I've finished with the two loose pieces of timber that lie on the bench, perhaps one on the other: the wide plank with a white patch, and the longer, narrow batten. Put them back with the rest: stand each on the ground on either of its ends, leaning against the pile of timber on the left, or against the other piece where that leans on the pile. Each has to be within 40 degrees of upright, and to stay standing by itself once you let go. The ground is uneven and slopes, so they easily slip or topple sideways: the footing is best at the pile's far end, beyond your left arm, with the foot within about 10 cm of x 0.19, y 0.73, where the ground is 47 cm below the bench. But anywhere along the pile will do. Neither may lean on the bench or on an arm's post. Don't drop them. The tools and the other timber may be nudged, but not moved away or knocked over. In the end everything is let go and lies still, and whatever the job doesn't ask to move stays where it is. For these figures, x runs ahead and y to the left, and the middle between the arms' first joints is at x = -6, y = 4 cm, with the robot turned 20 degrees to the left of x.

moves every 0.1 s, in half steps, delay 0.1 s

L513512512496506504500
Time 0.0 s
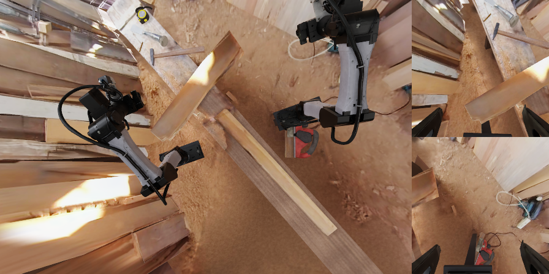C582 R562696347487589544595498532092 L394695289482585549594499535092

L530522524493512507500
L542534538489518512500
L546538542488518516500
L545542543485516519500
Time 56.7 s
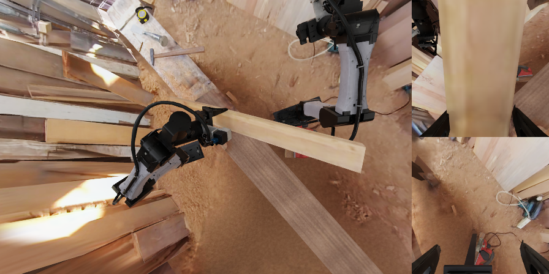C582 R562696347487589544595498532092 L492673266583548528506542409068

L488456489512500484490
L492470490508502488490
L498486496503500494490
L502496504
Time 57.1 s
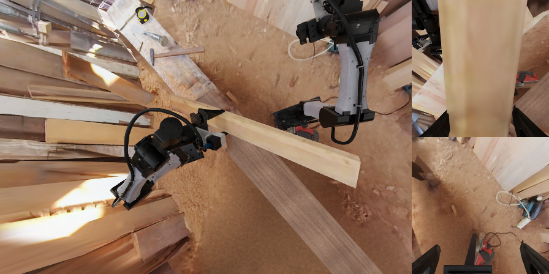C582 R562696347487589544595498532092 L491667265586541530509546411068

L503498506
L503498506
L503498506
L503498506
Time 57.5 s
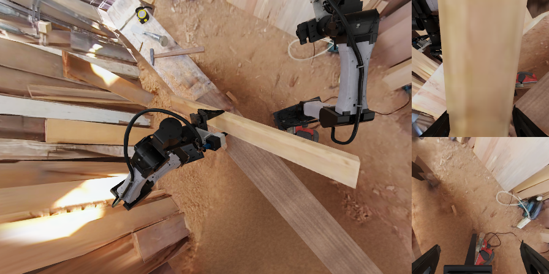C582 R562696347487589544595498532092 L491667264586541530509545411068

L503498506
L502498507
L502498507
L503498506
L503498506
L491500519501492499490
L479502532503484497490
L460506553504470496490
L448512561503464494490
L454512553501468496490
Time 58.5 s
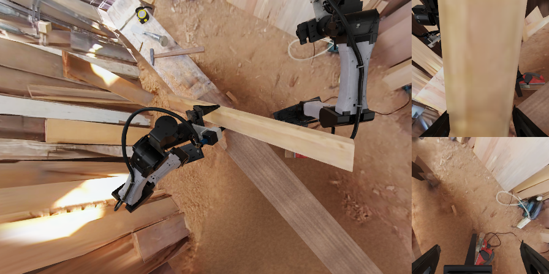C582 R562696347487589544595498532092 L487667270584538539519546413068

L452514556500466497490
L451516561500464497490
L452514556500466497490
L448516558500464497490
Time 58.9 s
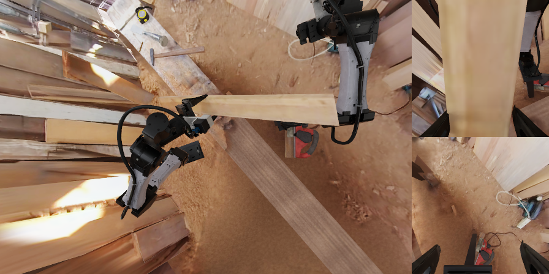C582 R562696347487589544595498532092 L479669279577535554536546419068

L444518562500464497490
L446516556500466497490
L442520558499464499490
L441522560499464499490
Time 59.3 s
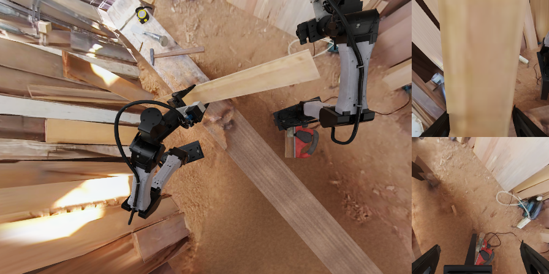C582 R562696347487589544595498532092 L469672289565534568552545427068

L439520558501464499490
L435522560499464499490
L432524560499462499490
L431524561499462499490
